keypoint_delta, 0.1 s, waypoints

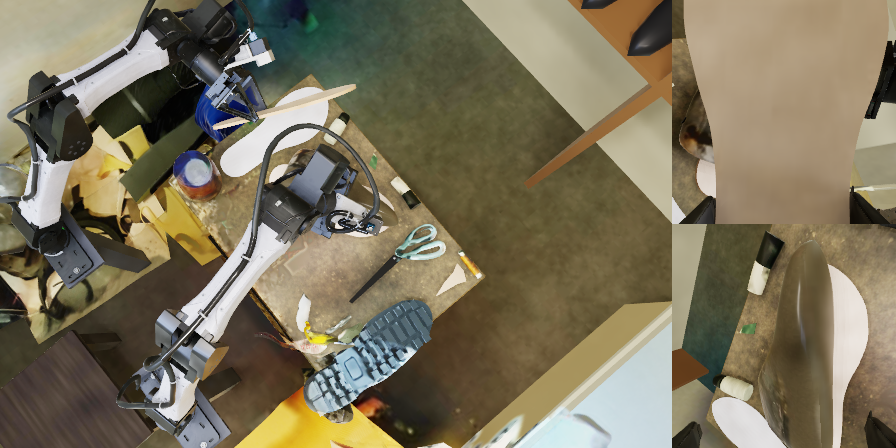R 9 999 240, 37 89 28, -38 42 -82, 91. L -155 989 407, 72 31 -62, -12 -83 -55, 73. Camera 1165, 0 98 18, 100 0 0

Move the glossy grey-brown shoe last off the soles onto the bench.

R500521519521512469497496464 L488502518502542520499467483
